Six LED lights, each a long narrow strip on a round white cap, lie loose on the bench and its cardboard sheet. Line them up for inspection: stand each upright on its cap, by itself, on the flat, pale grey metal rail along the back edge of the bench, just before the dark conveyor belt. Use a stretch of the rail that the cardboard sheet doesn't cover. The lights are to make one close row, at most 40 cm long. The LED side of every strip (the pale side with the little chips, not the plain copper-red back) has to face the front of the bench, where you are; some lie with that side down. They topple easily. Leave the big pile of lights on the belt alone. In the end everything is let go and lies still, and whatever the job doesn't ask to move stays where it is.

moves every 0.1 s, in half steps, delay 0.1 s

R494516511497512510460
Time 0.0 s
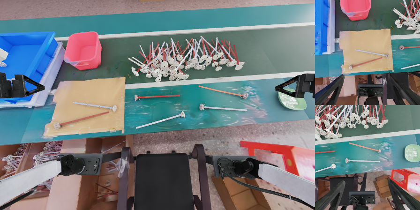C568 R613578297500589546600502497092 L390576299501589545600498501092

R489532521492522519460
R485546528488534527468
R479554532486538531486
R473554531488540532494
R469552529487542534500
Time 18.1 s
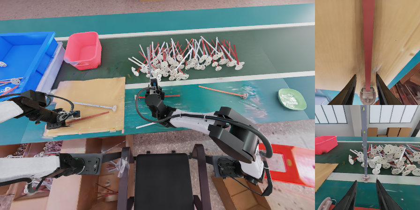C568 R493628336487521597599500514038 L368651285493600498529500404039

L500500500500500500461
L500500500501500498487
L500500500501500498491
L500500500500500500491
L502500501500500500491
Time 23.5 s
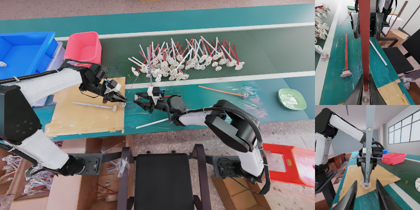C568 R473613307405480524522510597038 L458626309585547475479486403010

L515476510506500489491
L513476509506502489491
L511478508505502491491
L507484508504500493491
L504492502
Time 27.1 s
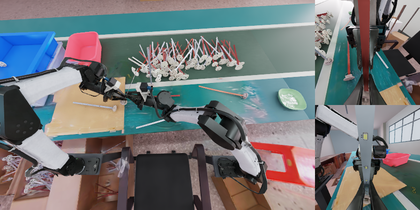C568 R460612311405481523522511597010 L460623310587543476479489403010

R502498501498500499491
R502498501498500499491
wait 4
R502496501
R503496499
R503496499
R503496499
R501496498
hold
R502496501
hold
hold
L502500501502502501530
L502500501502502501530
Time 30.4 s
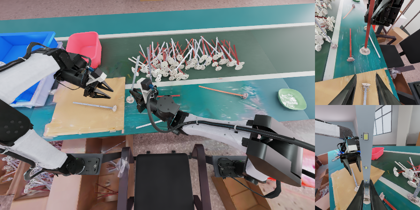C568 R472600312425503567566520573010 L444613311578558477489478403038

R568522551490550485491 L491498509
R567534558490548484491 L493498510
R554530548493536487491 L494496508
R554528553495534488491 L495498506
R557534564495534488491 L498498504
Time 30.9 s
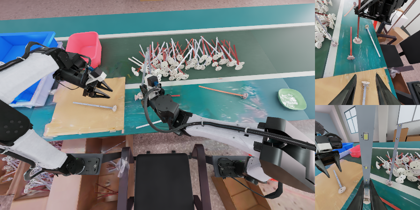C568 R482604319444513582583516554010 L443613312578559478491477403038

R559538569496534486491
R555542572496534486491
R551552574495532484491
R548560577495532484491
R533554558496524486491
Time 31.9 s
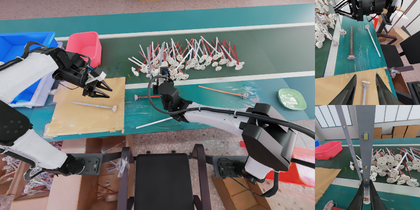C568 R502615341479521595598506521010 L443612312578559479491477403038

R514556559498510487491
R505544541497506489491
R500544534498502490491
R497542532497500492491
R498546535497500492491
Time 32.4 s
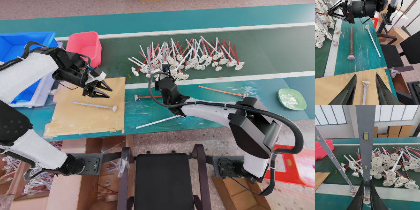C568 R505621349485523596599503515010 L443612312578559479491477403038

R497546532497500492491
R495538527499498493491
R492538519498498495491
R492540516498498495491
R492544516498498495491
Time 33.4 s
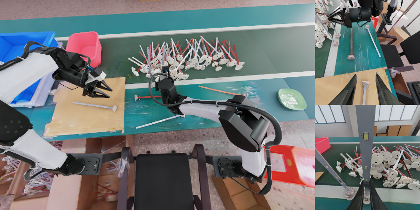C568 R506626352487523596599502513010 L443612312578559479491477403038

R493526514498498495491
R493526514498498495491
R496526512498498495491
R499520506
R498506504
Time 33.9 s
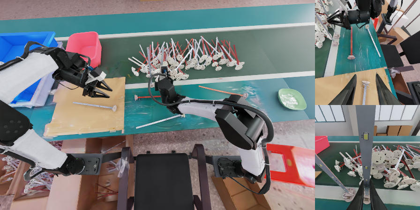C568 R506629353487524596599500514010 L443612312578559479491477403038

hold
hold
hold
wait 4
R500500500500500500530 L520522508502504514500
R500500500500500500530 L539542516501508528500
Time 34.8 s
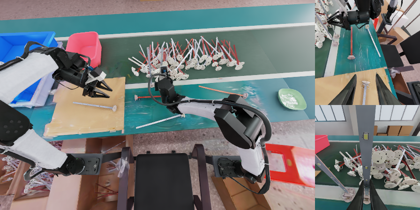C568 R505629354486524596599500514018 L443613313578560480491479403038

R500500500499500502520 L536542510496506529500
R504494475 L538560509492502537500
R507488447 L540580519492500541500
R510488442 L532578517491498538500
R514466435501496503500 L539578516492494541500
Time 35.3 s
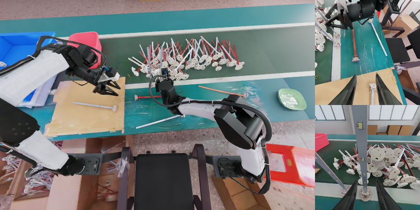C568 R507632351487525596599498514038 L453616316566572481489484402038

R514440431507492508500 L544576523498490542500
R515434433507492508500 L542572524500490538500
R522436437509486509500 L547574518500488538500
R530440434510478507500 L551574524503484538500
R533448436509474505500 L552570525506482537500
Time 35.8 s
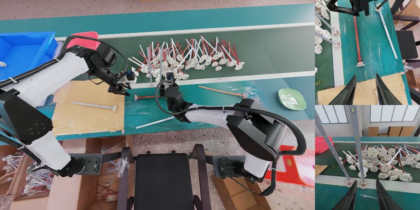C568 R512625340481520596598503519038 L466624321551585488493490401038

R536446435512472504500 L557566521507480533500
R541446436514470503500 L560564523511478531500
R546452438513472500500 L558560524512476529500
R532464451510478498500 L536556517507480526500
R524470454510480498500 L510552512500484521500
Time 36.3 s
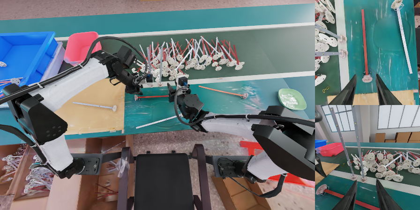C568 R519617331467511594594504533038 L481628324542591501501501400038

R522474453510482498500 L493546510498488517500
R526476455508484497500 L487542511498490512500
R523476460508486497500 L491542509496492512500
R520476466507488499500 L490542506497494510500
R519482467505490498500 L491542504494496511500
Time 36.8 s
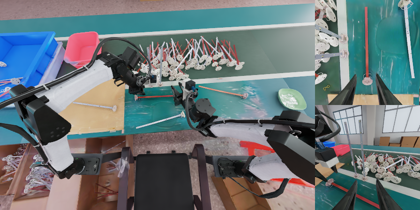C568 R523613325458505590591502542038 L482630325538592504506503400038

R519484469505492498500 L493536501495498509500
R518482471504492500500 L494526499496498507500
R519484472504492500500 L496508498
R518484474504494500500
R515486476504494500500
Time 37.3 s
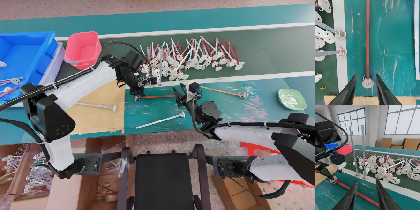C568 R525611322454503589589501546038 L481634326534594504507501400038

R510490481
R511492483
R511492483
R513494484
R513492484
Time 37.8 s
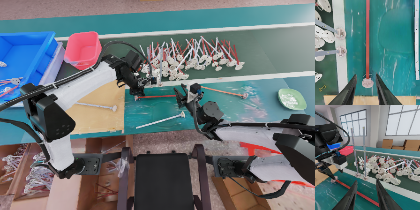C568 R526611320453502588588501547038 L481634326534594503507501400038

R508490489
R504494493
hold
hold
hold
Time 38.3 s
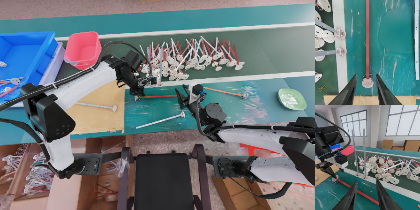C568 R527610319452502588588500548038 L481634326534594503507501400038

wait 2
L498526499
L497546501
L496560498
L497558494
L496554495
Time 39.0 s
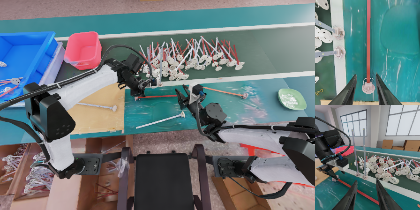C568 R527610319452502588588500548038 L481639326535594505507503400038

L495552493
L495550493
L495546493
L496542495
L496542495
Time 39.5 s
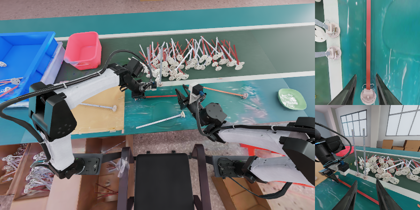C568 R527610319452502588588500548038 L481644326535594505507503400038

L496542495
L495540493
L495534493
L495528493
L496524495
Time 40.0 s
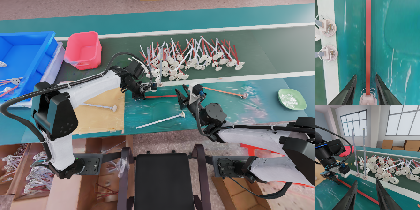C568 R527610319452502588588500548038 L481647326535594505507502400038

L496524495
L496524495
L496524495
L496520495
L497512496
hold
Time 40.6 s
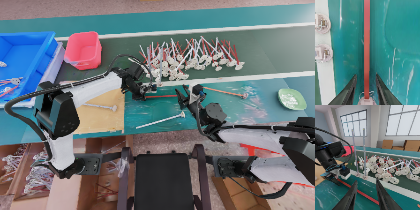C568 R527610319452502588588500548038 L481650325534594503507501400038

hold
hold
hold
L499498502501500498462
L499498502500500500462
L500498500498500499486
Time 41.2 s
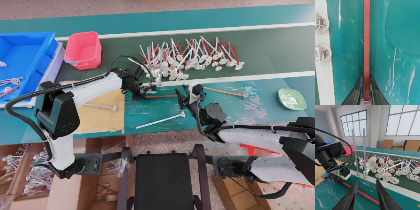C568 R527610319452502588588500548038 L481651325534594503507501400010

L499496502500500500491
L499496502500500500491
L499496502500500500491
L501496503
L501496503
L501496503
L503496504
L503496504
L503496504
L503496504
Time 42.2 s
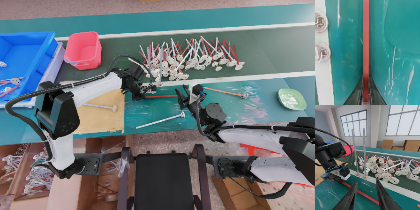C568 R527610319452502588588500548038 L480651325534594502507500400010

L503498504
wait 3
R490484502499492511500 L505470503500498496491
R479470500497484523500 L508440502499496493491
R477466501498484526500 L511434501500496491491
R471454503496478534500 L524420501500490479491
R467440503495472540500 L537404499497484467491
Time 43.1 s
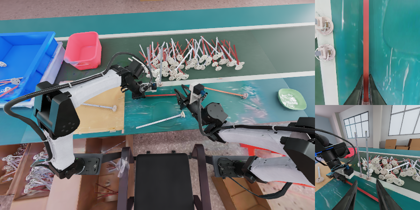C568 R525608318447500585585507553038 L481647325534594502507499400010

R462428503494468546500 L548384496495478454491
R460420499495464549500 L556368496492476446491
R461420493494460546500 L550368481484476444491
R462422491492458545500 L544382469476480447491
R464424486491454543500 L538388461472484447491
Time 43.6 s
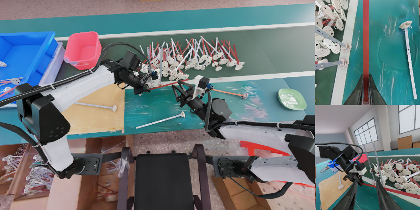C568 R519597317434487574569529566038 L490630327557582506518495402010

R466422482490454540500 L536386458469486447491
R470430480489454535500 L528384451468490449491
R474430477489454533500 L523380449469494452491
R480438483493462526500 L513400453473498461491
R482442482492462523500 L508402450472500463491
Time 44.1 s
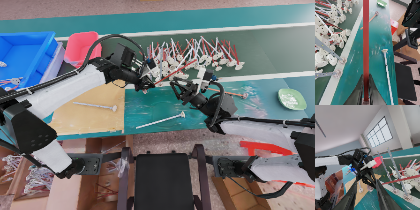C568 R514586313420474555540547579038 L498610323580560502521475406010

R484444478493462521500 L506404446471502465491
R488446480494464520500 L503408447472504467491
R489448478492464516500 L498402443473508465491
R491450479493462514500 L495402441475510466491
R492448477493464514500 L491406439473510470491
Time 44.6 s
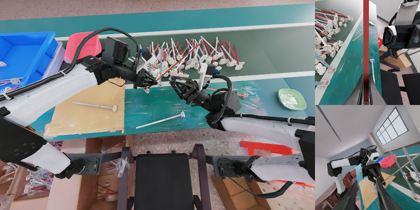C568 R513579309413468539517554583038 L500596318590543494513460409010

R494458486494474511500 L490428450478510477491
R495470493496482507500 L488438451480510483491
R498474499500490504500 L486448454483510484491
R500476504502496505500 L485448456485510485491
R501476507 L484448458487510486491
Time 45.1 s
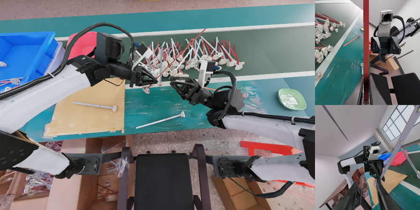C568 R512577306410467530506557582038 L500587312594532487505450414010

R501476507 L484452462489508487491
R501482507 L485458465490508488491
R500492504 L486462466491506491491
R501496503 L485464468491506491491
L485464468493506492491
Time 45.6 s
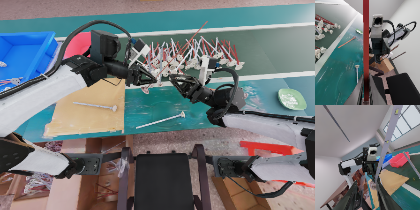C568 R512574306411465529505556583038 L499583310595527483500446416010

L485466468493506492491
L485470472495506493491
L486476475497504494491
L487480477497504496491
L487480477
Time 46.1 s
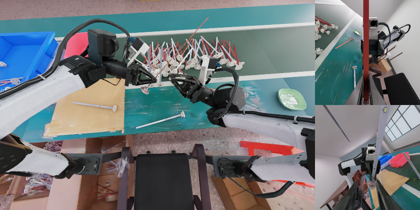C568 R512573307411465529505556583038 L499580308595524481497444417010

L488480480
L488478480
L489482483
L493492487
L498502495
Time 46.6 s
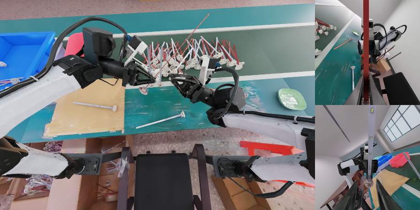C568 R512573307411465529505556583038 L498577306595522480495445417010

L500508500
L500506500
L500506500
L502504501
hold
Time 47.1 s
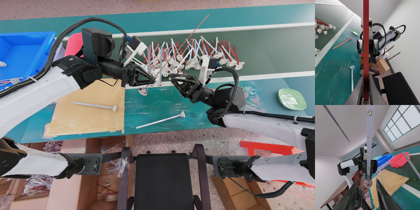C568 R512573307411465529505556583038 L498578305595522479495444418010

hold
R478498507
R464494513499498497500
R455498517
R454514514494498495500
R462522507496500495500
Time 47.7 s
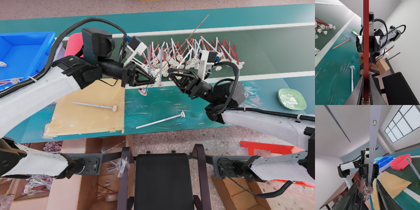C568 R509569309411463528503555584038 L498578305595522479495444418010

R467520507496502495500
R469518508496502495500
R469516508496502495500
R469518507
R469520507496502495500
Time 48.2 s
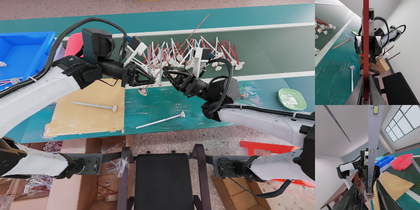C568 R505568310411463527503555583038 L498578305595522479495444418010

R467520507
R471522507498502495500
R477522506498502495500
R480524503497502494500
R481524501496502495500
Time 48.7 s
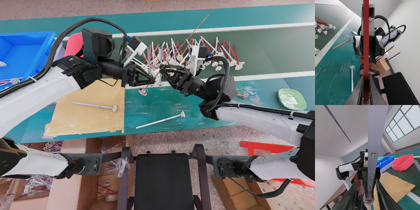C568 R503567311411463527503555583038 L498578305595522479495444418010

R484524501496502495500
R484524501
R487522502
R492516503
R497508501
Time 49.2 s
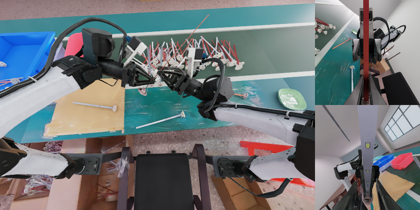C568 R501570311411465528504556582038 L498578305595522479495443418010

hold
hold
hold
R501502498500500500462
R499502497500500500462
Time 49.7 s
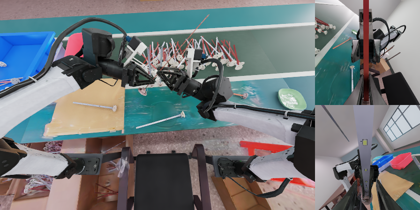C568 R500570311411466529505556582026 L498578305595522479495444418010

R499502497500500500486
R500502500500500500491
R500502500500500500491
R500502500500500500491
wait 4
L499500502501500498530
L499500502501500498530
L500502500500500500520
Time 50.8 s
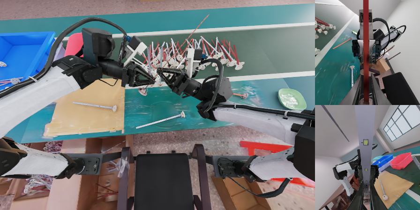C568 R500570311411466529505557582010 L498577306595522480495444417038

hold
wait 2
R517510498498504499491 L469498507
R533522497499508497491 L442492512
R533520497497508496491 L445484514
R527512509497520496491 L445472514507500495500
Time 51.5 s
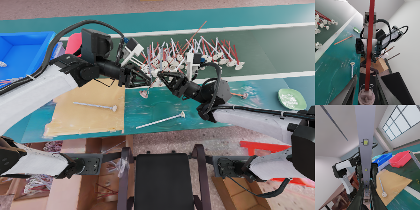C568 R501575311410468530507558581010 L493580308595525481500439421038

R524504524499532497491 L443470509505500496500
R520512535499542493491 L444484516496494503500
R517518541498548490491 L449494523493488505500
R514522539498550486491 L460506524486482509500
R517528541498550483491 L463520528479478514500
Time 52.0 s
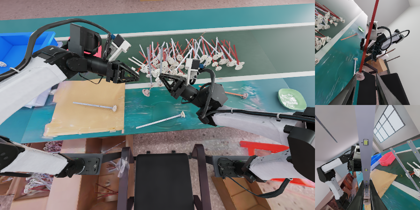C568 R502584317417477551529560574010 L482581313595529485509433426038

R524534544500550479491 L460532529470472518500
R528536546500550478491 L459538530466470521500
R527544548498550474491 L456546529464468522500
R527550548496548473491 L454552528464466522500
R528552551497546471491 L452556527461466522500
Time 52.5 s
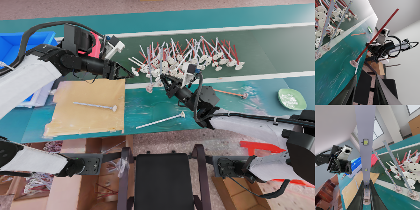C568 R505594324432492573558555560010 L475587319592538496529423443038

R527546552500544470491 L449560523459466522500
R526536554502542470491 L449560520461466522500
R527530552502540470491 L447564520459464522500
R529530552502540467491 L446566517459464522500
R532530551502538467491 L442566515458464521500
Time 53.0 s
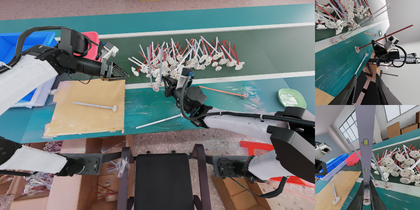C568 R510607333453509588582540540010 L466595324587550506549418470038

R532528551501536464491 L443566510458464521500
R533526549501536464491 L441566510460464520500
R536522548501534464491 L441566505460462520500
R538520547502534462491 L439564504460462520500
R537520549502532465491 L439564500458462521500
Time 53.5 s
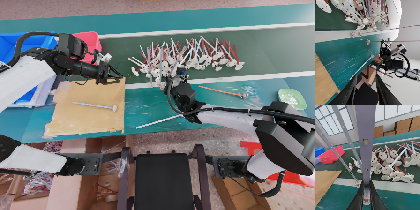C568 R515616340473520594595520523010 L456603326579560511561421498038

R538520552502530467491 L437562499460462520500
R533520558501524476491 L437562496460460520500
R527518564502518483491 L434562492460460520500
R525520565503512490491 L433560490460460520500
R524522558503508495491 L434560488460460520500
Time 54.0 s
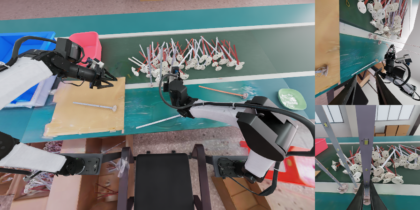C568 R518624350490524597599501510010 L444612327568572514566432533038

R517522541503506499491 L434560483461460518500
R507518529 L433558481463460519500
R505502521 L431558477462458521500
R507500517 L432556475462458521500
R508500515 L431554473462458521500
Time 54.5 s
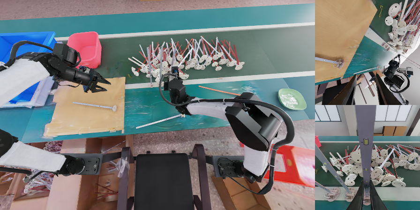C568 R519629353492523597600499508010 L432620325556582513561449561038

R508500515 L432552471462458521500
R508500515 L432552466462458521500
R508500515 L431550464464458522500
R507500513 L430550461464458522500
R506500510 L431548459464458522500
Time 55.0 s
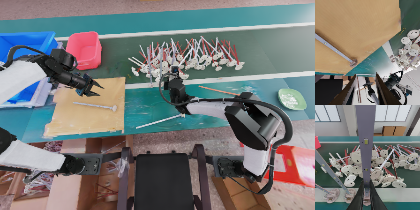C568 R520629354493523597600500508010 L422626322545589509549467581038

R503500506 L435544457466460521500
L443540459469464520500
L450534462473468517500
L464526470480478512500
L469524468481482510500
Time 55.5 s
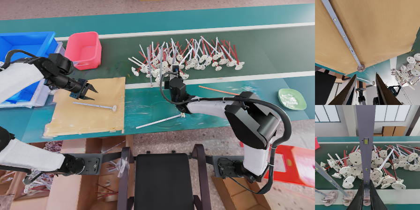C568 R520629355493523597600500507010 L411631317534594504531485594038

L472524467481484510500
L472524467483484511500
L473524470484484510500
L474522468484486510500
L474520468484486510500
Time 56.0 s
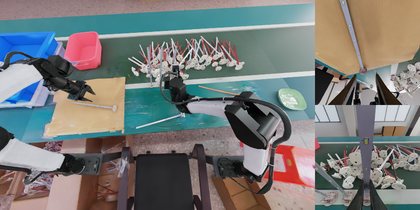C568 R520629355493523597600500507010 L408632315530595501524491597038

L476520469485486508500
L481518472487490507500
L486516475488492505500
L490514477489496503500
L490514477489496503500
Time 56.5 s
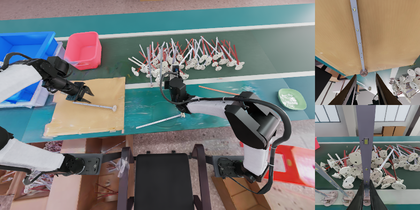C568 R520629355493523597600500507010 L406633314528596499520495598038

L491514479491496504500
L491514479491496504500
L491510482494498503500
L494506490
L496502495
